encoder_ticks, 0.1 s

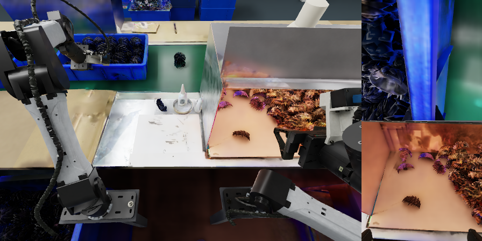R joints 54 8 52 -90 41 35, 108 -269 232, 84 4 -54, 3 -100 -1, 93. L joints 18 135 117 -44 8 107, 551 385 80, 49 1 -87, -87 2 -49, 18. Camera -80 8 551, 57 -3 -82, -3 -100 1
2660,2143,2642,1026,2515,2447,93,2252,3583,3376,1552,2143,3265,18

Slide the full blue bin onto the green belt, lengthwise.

2660,2143,2642,1026,2515,2447,93,2247,3574,3389,1570,2148,3268,15
